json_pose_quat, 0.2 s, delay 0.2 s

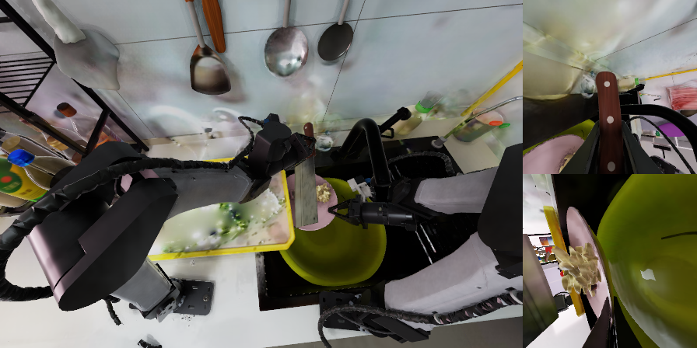R 247 -191 -18, 18 81 -56, -13 -55 -83, 5. L 396 -103 117, 66 -67 -35, -2 -48 88, 27. Camera 66 -9 551, 46 7 -88, 7 -100 -4
{"right": {"position": [0.247, -0.191, -0.018], "rotation": [0.466, -0.878, 0.099, -0.048], "gripper": 0.005}, "left": {"position": [0.396, -0.103, 0.117], "rotation": [0.480, 0.803, 0.171, 0.308], "gripper": 0.027}}

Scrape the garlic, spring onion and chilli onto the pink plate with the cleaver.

{"right": {"rotation": [0.465, -0.878, 0.099, -0.048], "gripper": 0.000}, "left": {"position": [0.395, -0.100, 0.107], "rotation": [0.471, 0.811, 0.176, 0.299], "gripper": 0.003}}
